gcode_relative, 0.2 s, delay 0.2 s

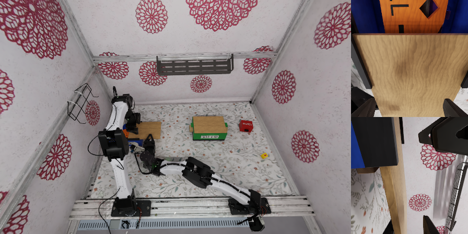R 380 228 92, 100 1 2, -2 -7 100, 30. L 432 311 126, 0 -16 -99, 100 -1 1, 81. Camera -115 52 888, 64 1 -77, -2 -100 -3

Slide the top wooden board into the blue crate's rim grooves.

T1 G91 G1 X-2.2 Y0.4 Z-0.1 A-0.1 B0.2 C0.1 S29.6
T2 G91 G1 X0.1 Y0.2 Z3.1 A0.1 B-0.7 C-0.1 S80.3
